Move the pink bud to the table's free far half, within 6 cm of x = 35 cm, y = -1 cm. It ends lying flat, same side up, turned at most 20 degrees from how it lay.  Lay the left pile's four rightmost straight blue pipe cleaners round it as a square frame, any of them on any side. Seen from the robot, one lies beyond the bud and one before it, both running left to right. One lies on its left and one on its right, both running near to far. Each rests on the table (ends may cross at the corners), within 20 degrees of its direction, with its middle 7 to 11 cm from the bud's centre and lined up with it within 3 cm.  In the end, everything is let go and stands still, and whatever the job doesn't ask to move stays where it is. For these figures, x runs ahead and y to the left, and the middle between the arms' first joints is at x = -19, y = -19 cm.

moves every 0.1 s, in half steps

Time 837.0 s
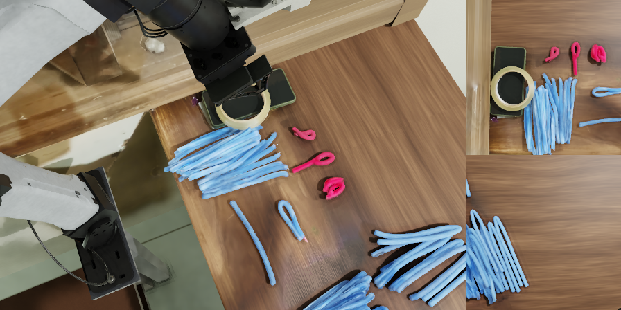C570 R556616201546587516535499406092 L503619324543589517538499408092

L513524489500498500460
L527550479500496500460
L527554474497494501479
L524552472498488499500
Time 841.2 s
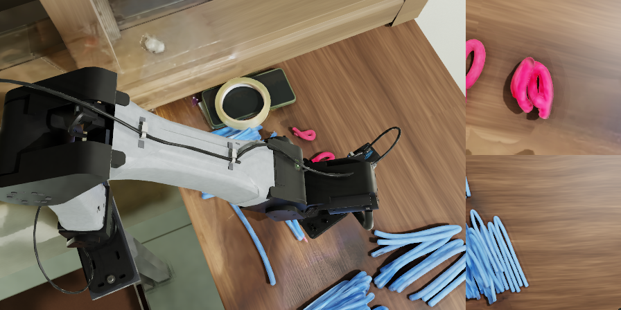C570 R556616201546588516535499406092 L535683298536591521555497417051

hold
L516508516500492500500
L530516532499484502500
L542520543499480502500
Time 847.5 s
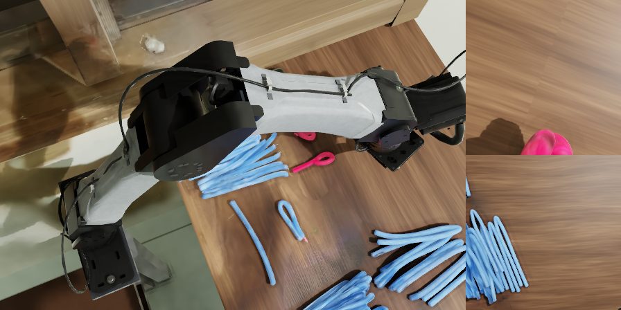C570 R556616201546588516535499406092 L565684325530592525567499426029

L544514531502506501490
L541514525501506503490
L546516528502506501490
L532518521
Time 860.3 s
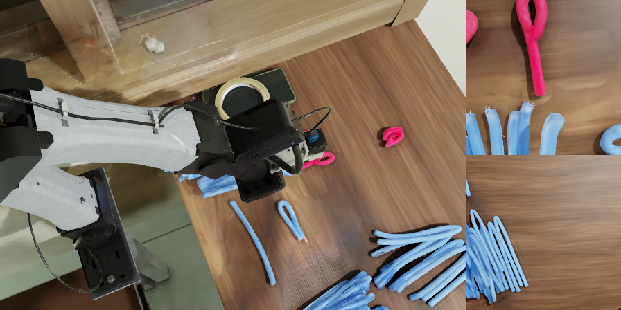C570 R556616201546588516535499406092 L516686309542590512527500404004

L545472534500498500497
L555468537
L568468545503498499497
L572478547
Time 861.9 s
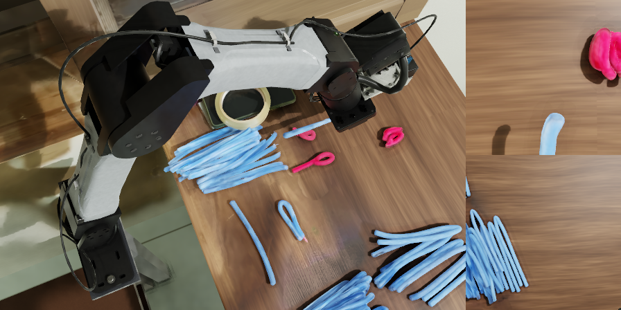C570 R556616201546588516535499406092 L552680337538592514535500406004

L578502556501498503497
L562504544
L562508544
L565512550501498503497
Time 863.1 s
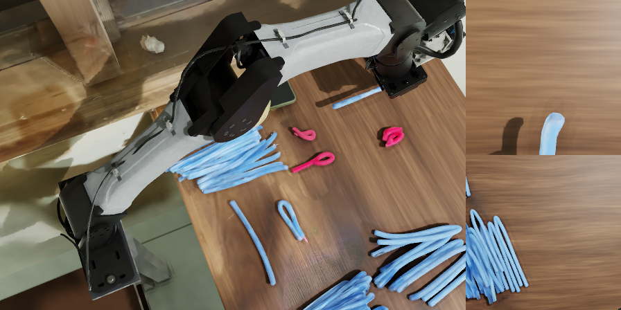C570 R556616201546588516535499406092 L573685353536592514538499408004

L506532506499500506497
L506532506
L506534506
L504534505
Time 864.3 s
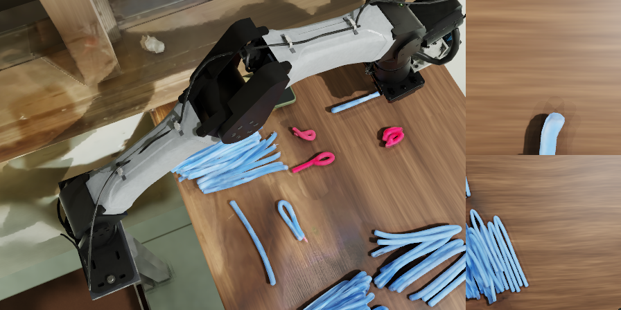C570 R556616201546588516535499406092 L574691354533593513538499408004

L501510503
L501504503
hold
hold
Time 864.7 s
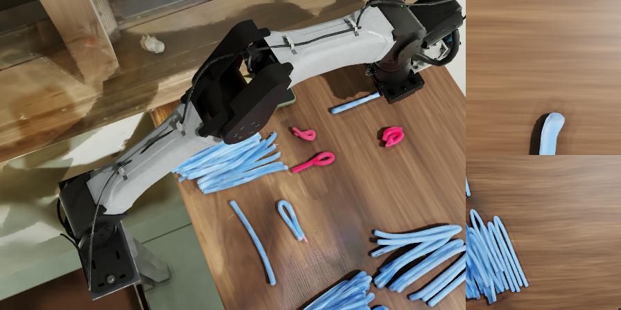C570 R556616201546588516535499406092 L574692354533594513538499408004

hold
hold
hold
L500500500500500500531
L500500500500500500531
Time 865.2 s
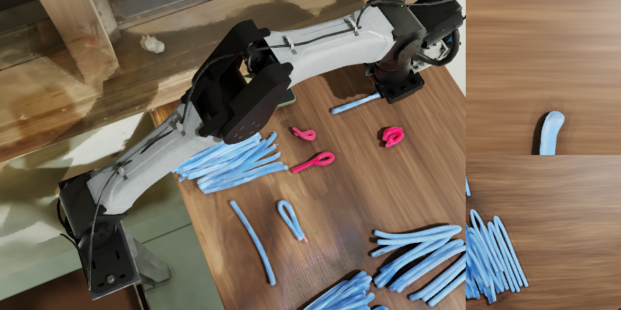C570 R556616201546588516535499406092 L574692354533594513538499408014

L500500500500500500519
hold
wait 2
L500494500
L500486500
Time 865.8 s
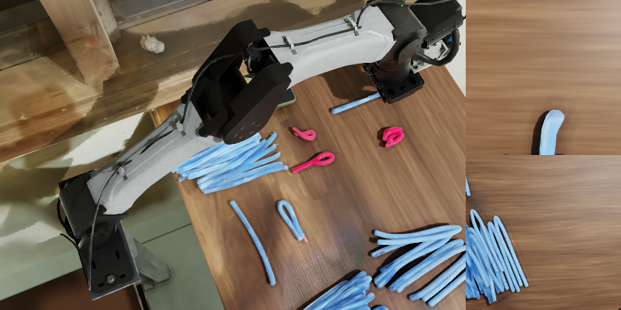C570 R556616201546588516535499406092 L574691354533594513538499408033

L502470501502500497500
L502458501504500493500
L486434489504502493500
L469406477504502493500
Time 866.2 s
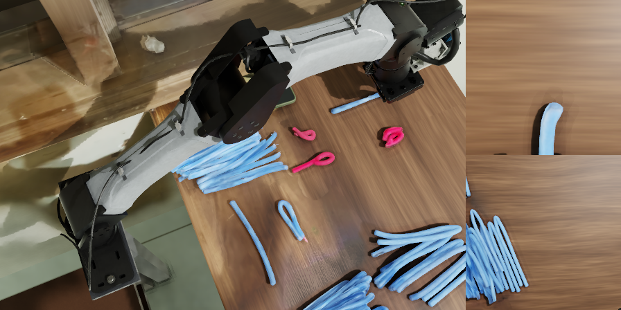C570 R556616201546588516535499406092 L572690353531594512538499408033

L453396465506502490500
L447396457508504486500
L441416451506504490500
L434450442503504495500
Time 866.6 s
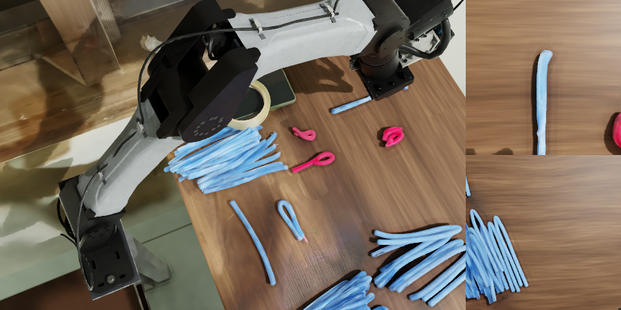C570 R556616201546588516535499406092 L563677348536592514538500407033

L431474440502504497500
L427486438
L429486435503504495500
L430484433504506493500
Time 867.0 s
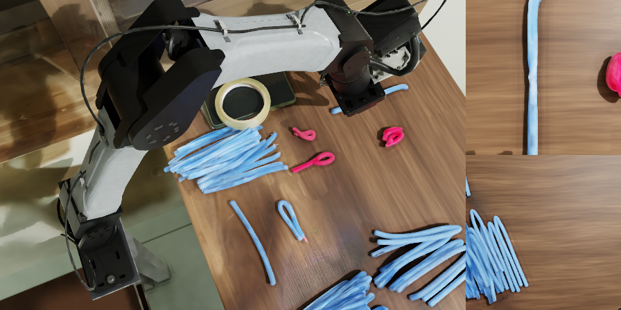C570 R556616201546588516535499406092 L552678341536592514537500407033

L430486433503504495500
L429490435503504495500
L428494434503504495500
L427496435503504495500
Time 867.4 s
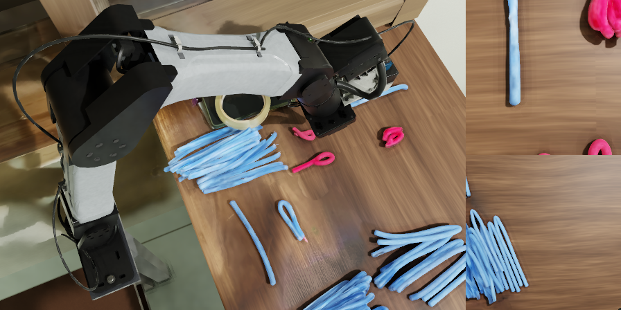C570 R556616201546588516535499406092 L540678332537592514535501406033

L428498437501502494500
L428502437501502494500
L428504437
L427510438501502494500
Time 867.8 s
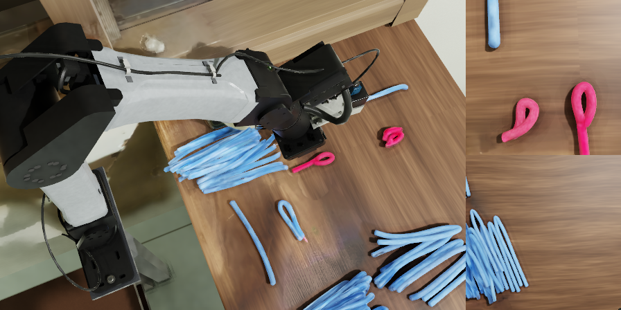C570 R556616201546588516535499406092 L529680324539591514533501405033

L433512444501500494500
L439514450
L449514456
L466508468
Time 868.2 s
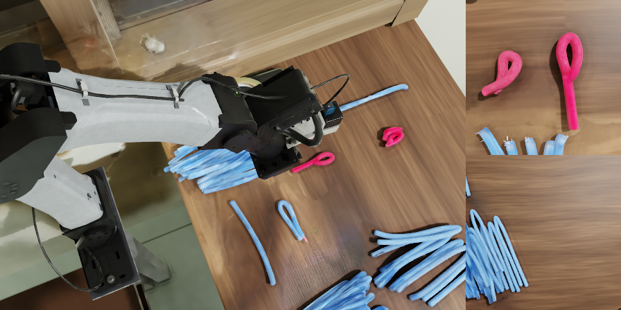C570 R556616201546588516535499406092 L521682317540590515532501405033

L470510473500500496500
L473510475
L470514473
L473512475
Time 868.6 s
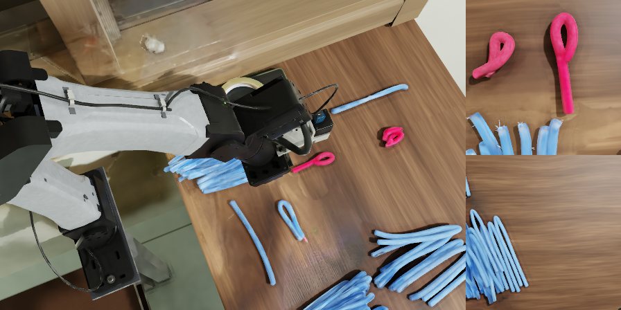C570 R556616201546588516535499406092 L518683315541590515531501405033

L477510477
L476510478
L476510478
L476510478
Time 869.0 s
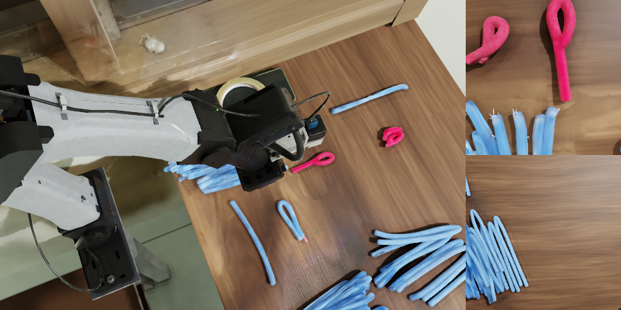C570 R556616201546588516535499406092 L516685314541590515531501405033

L481508482
L486504485
L488504486
L489504487
L488504486
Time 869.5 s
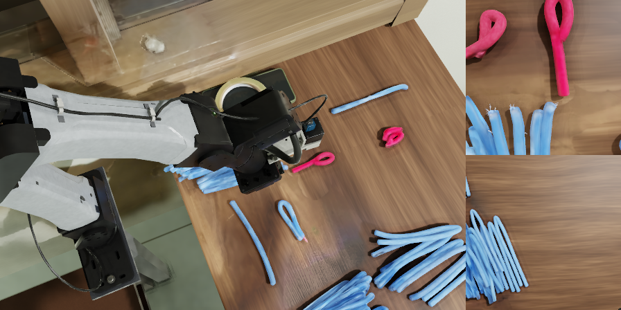C570 R556616201546588516535499406092 L515685313541590515531501405033

L488504486
L490502489
L496500495
hold
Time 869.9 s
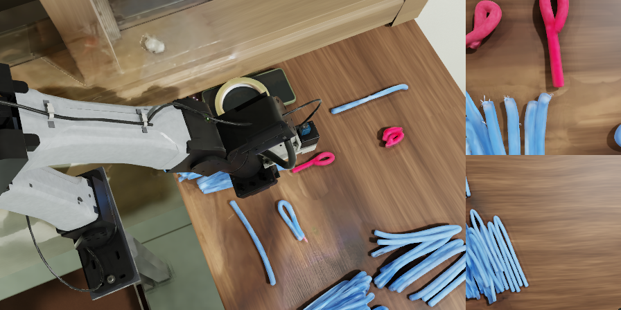C570 R556616201546588516535499406092 L514685311542590515532501405033

hold
hold
hold
hold
L511508504502504504482
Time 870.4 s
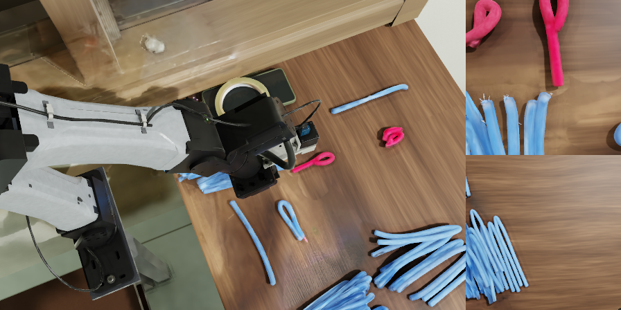C570 R556616201546588516535499406092 L514685311542589515532501405029

L521514508502508508482
L521514508502508508491
L521510508501506505500
L523502509501506503500
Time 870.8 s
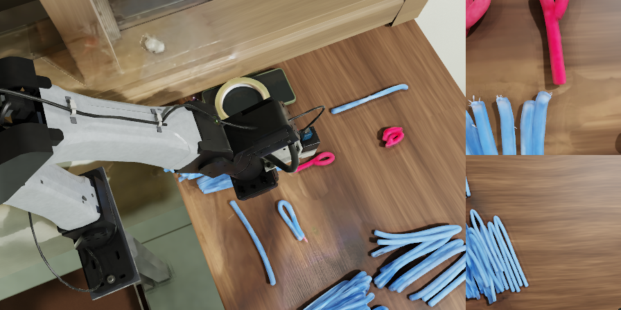C570 R556616201546588516535499406092 L513689311537592514531502405016

L523504509501504503500
L523504509501504503500
L521502508501504503500
L519504507
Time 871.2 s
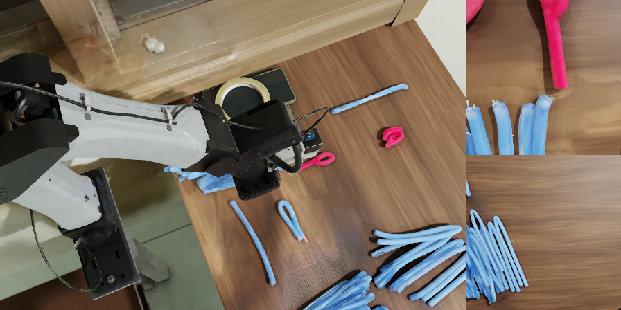C570 R556616201546588516535499406092 L514691311535593513530502405016

L513506505500504504500
L510506503500504504500
L508504502
L508504502500504504500
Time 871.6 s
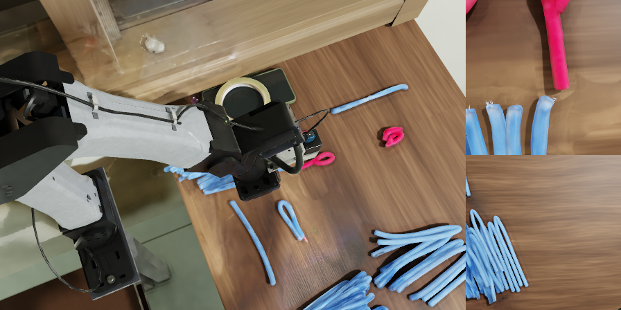C570 R556616201546588516535499406092 L514692311534593513530502405016

L507504504
L507504504
L508504502
L508504502
L508504502
L503504502
L503504502
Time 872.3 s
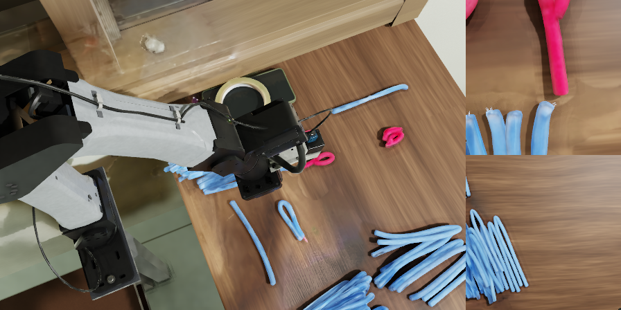C570 R556616201546588516535499406092 L515692312534593512529502404016

L502504501
L500504500
L498504499
L497504501
L498504499
L496504500
L496504500
L496504500
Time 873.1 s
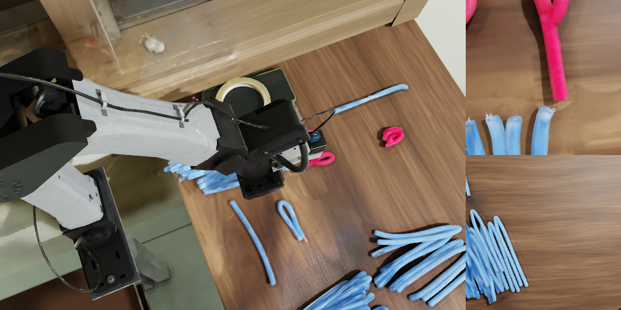C570 R556616201546588516535499406092 L515692312533593512529502404016

L497504498499500502484
L497504498499500502484
L496504500
L496504500
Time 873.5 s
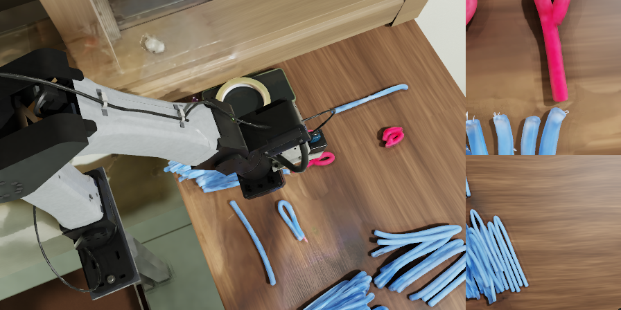C570 R556616201546588516535499406092 L515692312533593512528502404004

L497504498
L497494498501500498497
L497486498501500494497
L501468498504500486497
L505450499507500481497
L507452500507500481497
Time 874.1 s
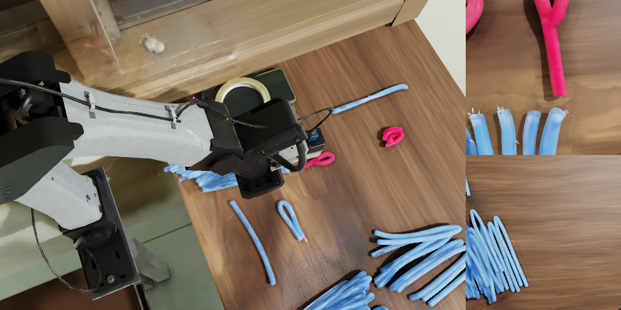C570 R556616201546588516535499406092 L515690312535593513529503404004

L507464500504500486497
L502480497502500492497
L501484498502500492497
L501484498502500492497
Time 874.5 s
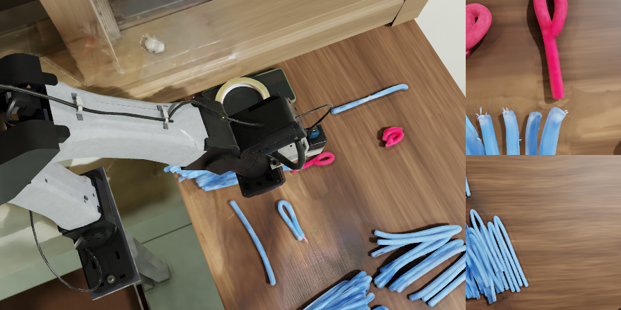C570 R556616201546588516535499406092 L516688312538591514529503404004

L501484498502500492497
L504484498501500494497
L504490498
L503496499
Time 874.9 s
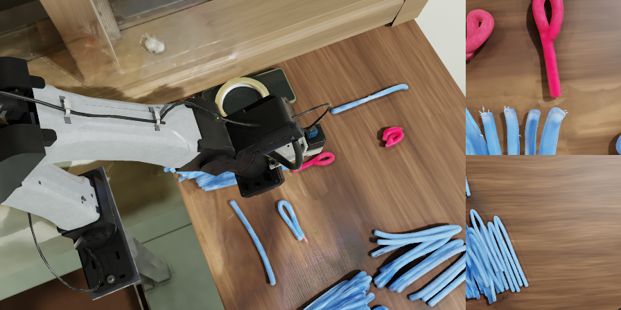C570 R556616201546588516535499406092 L516686312541590515528503404004

hold
hold
L528484500
L553470501500498500497
L554470504
